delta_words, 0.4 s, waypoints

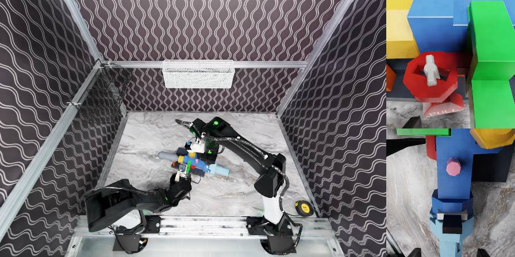R 73 693 358, 0 100 1, 29 -1 96, 45. L -51 837 337, 22 51 83, 97 -1 -25, 53. Camera 890, 0 79 62, 100 0 0

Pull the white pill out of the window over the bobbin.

R right 0 close 1 L left 7 up 2 away 1 tipaway 2 ccw 2 close 1
